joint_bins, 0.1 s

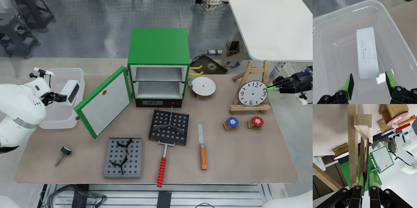R joints -30 38 -1 -81 52 68 72, 570 -504 140, -14 94 -32, -92 0 40, 11. L joints -34 -12 40 -149 -38 175 56, 558 477 102, 61 -12 -79, -22 -98 -2, 65. Camera 1 -1 867, 56 1 -83, 1 -100 -1

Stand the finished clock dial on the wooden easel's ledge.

126 132 128 138 129 123 134 35 128 128 128 128 128 128 128 192
